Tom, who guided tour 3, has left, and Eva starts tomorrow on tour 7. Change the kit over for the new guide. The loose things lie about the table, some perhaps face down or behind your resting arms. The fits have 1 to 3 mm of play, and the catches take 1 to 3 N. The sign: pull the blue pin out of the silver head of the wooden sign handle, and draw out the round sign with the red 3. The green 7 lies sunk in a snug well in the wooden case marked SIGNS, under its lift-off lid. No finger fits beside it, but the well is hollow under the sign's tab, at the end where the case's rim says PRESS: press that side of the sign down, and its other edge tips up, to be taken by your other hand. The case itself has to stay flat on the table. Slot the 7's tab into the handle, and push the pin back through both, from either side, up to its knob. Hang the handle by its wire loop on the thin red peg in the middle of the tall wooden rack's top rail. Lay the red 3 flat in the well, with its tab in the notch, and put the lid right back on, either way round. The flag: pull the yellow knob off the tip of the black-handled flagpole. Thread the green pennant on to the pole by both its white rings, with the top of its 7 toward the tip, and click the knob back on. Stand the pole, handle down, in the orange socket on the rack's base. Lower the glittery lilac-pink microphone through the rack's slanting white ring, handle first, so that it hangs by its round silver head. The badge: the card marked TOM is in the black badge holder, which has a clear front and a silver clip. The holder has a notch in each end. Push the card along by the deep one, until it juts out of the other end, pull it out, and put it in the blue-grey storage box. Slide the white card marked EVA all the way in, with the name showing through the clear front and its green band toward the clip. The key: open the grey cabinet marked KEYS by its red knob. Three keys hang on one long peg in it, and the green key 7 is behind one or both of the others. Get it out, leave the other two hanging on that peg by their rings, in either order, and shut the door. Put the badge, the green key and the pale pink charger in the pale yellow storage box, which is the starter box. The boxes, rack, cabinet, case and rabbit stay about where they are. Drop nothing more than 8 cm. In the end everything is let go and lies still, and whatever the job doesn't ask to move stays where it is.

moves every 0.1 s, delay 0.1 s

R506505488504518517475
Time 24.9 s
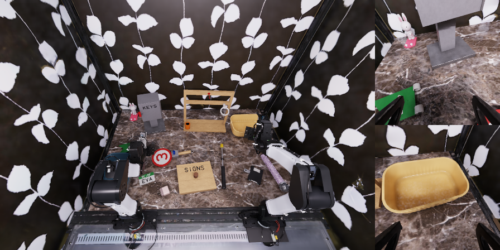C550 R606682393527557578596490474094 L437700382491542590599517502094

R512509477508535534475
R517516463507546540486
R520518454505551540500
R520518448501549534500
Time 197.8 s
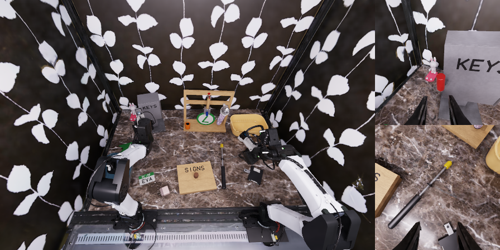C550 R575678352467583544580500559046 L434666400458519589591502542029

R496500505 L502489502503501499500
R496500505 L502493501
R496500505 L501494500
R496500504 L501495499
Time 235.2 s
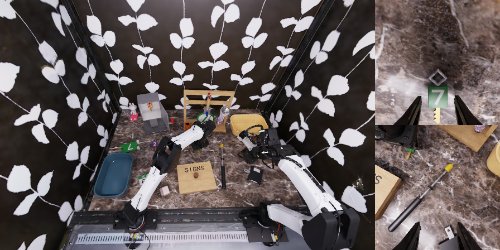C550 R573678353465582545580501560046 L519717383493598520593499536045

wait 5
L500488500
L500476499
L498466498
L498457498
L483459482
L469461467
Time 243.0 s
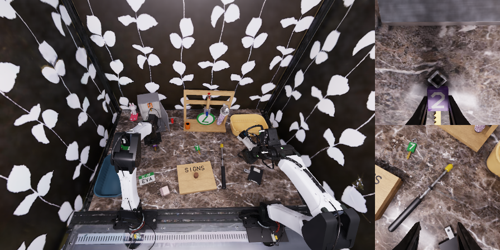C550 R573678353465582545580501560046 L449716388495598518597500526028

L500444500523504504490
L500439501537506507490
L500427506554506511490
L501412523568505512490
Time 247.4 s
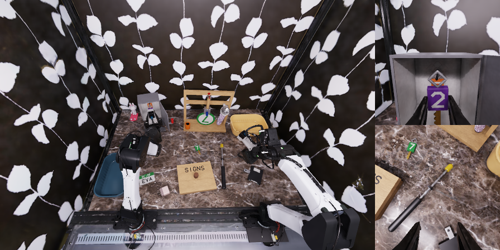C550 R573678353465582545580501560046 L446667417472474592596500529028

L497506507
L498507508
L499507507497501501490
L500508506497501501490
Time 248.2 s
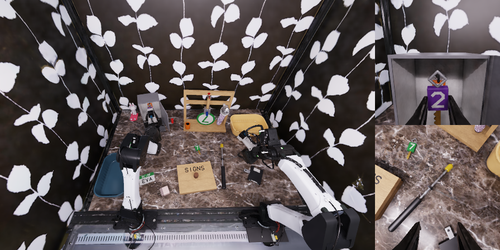C550 R573678353465582545580501560046 L445667418472474592596500529028

L500506503
L501505502
L501503501
hold
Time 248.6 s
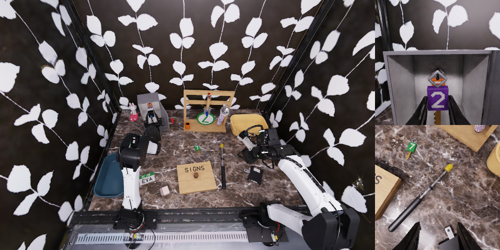C550 R573678353465582545580501560046 L445669419472476593596502529028

hold
hold
hold
L498498505
L496498511
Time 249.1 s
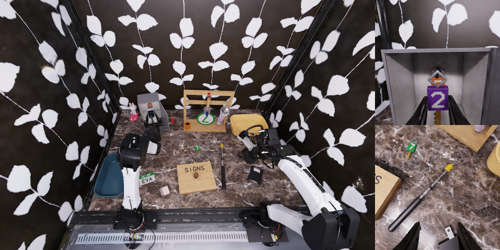C550 R573678353465582545580501560046 L445668419472476593596502529028

L496501513
L496506512
L498508507
L500505504
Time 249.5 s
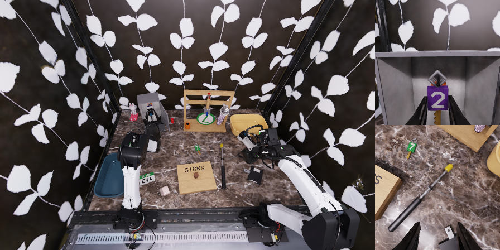C550 R573678353465582545580501560046 L444669423472475593596501529028

hold
hold
hold
L500500500500500500519
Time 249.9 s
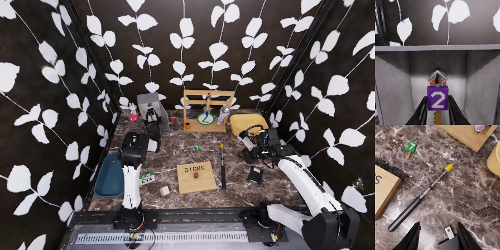C550 R573678353465582545580501560046 L444669424472476593596501529028

L500500499500500500519
L500500499500500500514
L500500499
hold
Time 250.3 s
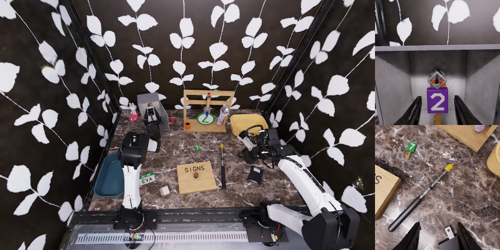C550 R573678353465582545580501560046 L444669424472476593596501529045

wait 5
L503499486
L507498472
L511495458499500499500
L512481452
L514475447498499497500
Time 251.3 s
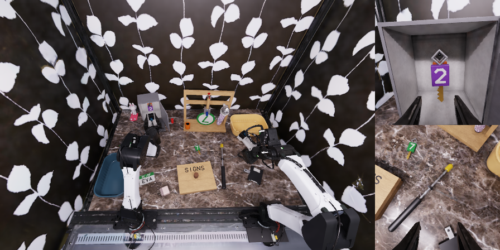C550 R573678353465582545580501560046 L446675414474483595596504528045

L510481444491498495500
L505518436470495498500
L502555431451494502500
L494567421446490501500
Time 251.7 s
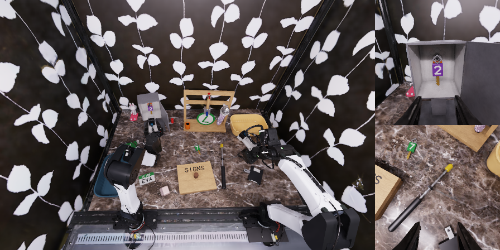C550 R573678353465582545580501560046 L451671395474500597596505526045

L487566411448485499500
L478536401464472497500
L472505394478460496500
L495475421493461498500
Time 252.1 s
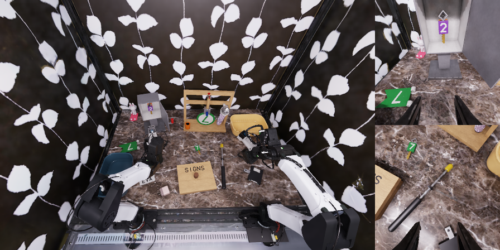C550 R573678353465582545580501560046 L453679371465536587594508535045

L518448450506464501500
L548441488512474504483
L567446516513482507483
L569462539513488508491
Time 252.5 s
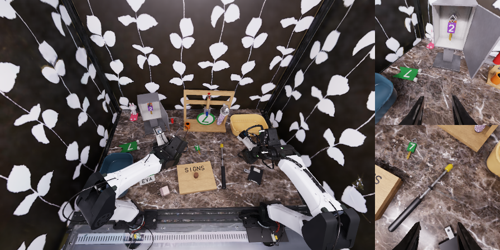C550 R573678353465582545580501560046 L473665369450536579584500554029

L560474549512493508500
L534482546509497506500
L518485541507500503500
L492493529504498504500
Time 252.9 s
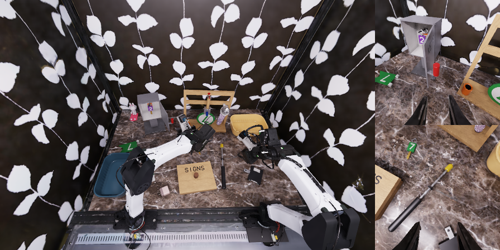C550 R573678353465582545580501560046 L491663385448529580583496556029

L479500522501496505500
L483504512499497506500
L491506504498498506500
L498503499498500505500
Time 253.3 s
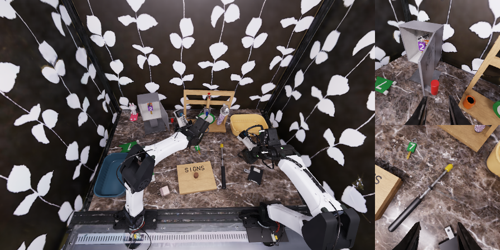C550 R573678353465582545580501560046 L484662391444527578581496559029

L499502498498500505500
L499503498498500505500
L499503498499500505500
L499503498499499504500
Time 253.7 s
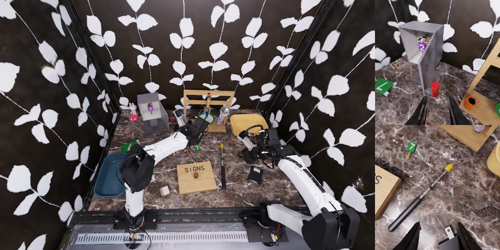C550 R573678353465582545580501560046 L485662391444527579581497559029

L499502498499499503500
L499499498
L499498498
L499496498
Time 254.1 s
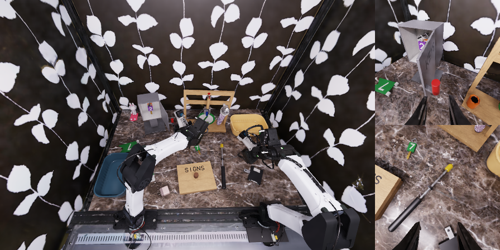C550 R573678353465582545580501560046 L484663391443527578581500559029

L500497499
L500497500
L500497500
L501497501
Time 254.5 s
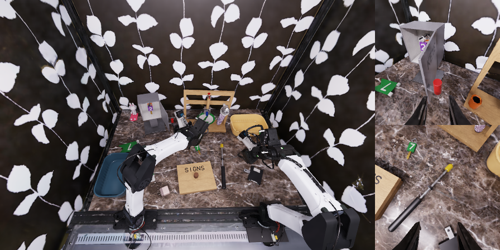C550 R573678353465582545580501560046 L484663390443526578581501559029

L501498501
hold
hold
hold
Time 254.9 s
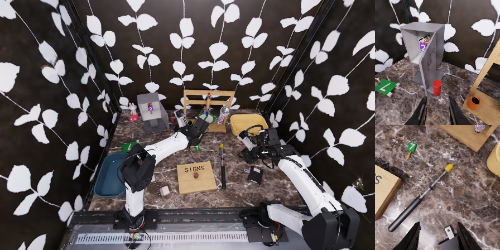C550 R573678353465582545580501560046 L484663390443526578580500559029

hold
L500501502
L499502503
L498502505
L498502506500501500500
L496502509
L496504510500502500500
L493506512
